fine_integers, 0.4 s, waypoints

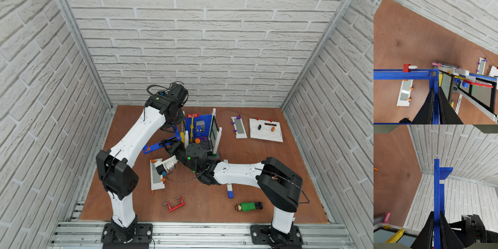R 311 162 224, 64 76 -11, -5 19 98, 8. L 407 131 262, 51 1 -86, 34 -92 19, 6. Camera -121 68 897, 62 0 -78, 1 -100 1
31084,16181,22368,5389,19299,16217,794,40694,13113,26156,28821,5880,7839,588

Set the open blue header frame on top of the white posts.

31092,16133,22304,5478,19316,16235,0,40724,13097,26175,28822,5880,7838,2558
